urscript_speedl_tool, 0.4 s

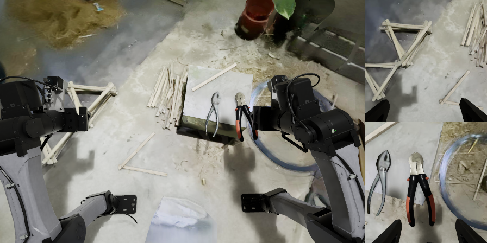R 250 602 208, -6 90 43, 100 5 3, 70. L -336 593 205, -1 89 46, 100 1 0, 92. Camera 894, 0 95 30, 100 0 0

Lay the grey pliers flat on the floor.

speedl(in_tool([-0.006, -0.147, 0.010, 0.00, 0.00, 0.13]), a=5) # right
rq_move(60) # right
speedl(in_tool([0.000, 0.000, 0.000, 0.00, 0.00, 0.00]), a=5) # left
rq_move(0) # left
